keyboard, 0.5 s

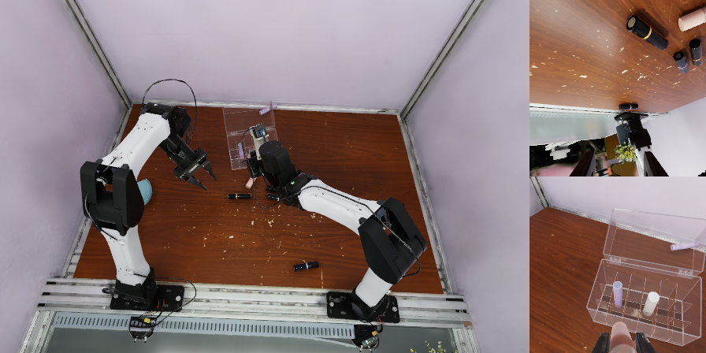R -21 713 510, -41 41 81, 90 3 44, 18. L -154 740 414, 55 77 -33, 71 -23 66, 37. Camera 898, 1 86 51, 100 -2 0

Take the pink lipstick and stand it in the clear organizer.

R> d16 r13 w65 k11 e1 l6 x4 L> a1
